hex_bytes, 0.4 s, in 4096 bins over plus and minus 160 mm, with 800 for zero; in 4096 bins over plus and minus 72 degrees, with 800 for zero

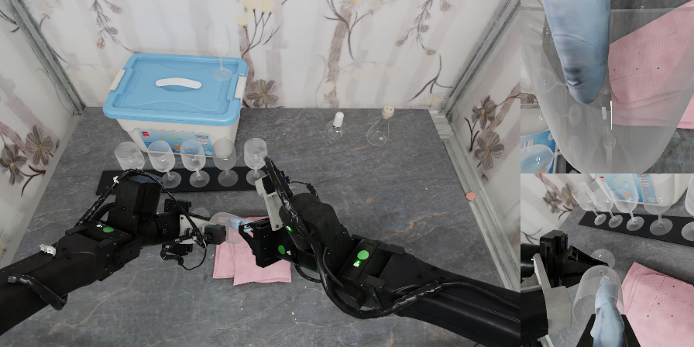R -25 548 264, -68 53 51, 73 46 50, 21. L -116 612 311, 60 66 44, -7 59 -80, 7. Camera 712, -1 81 58, 100 1 0

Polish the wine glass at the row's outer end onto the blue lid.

83C83E7FF7ED8052DBFFF80A7EE805804807807FFF
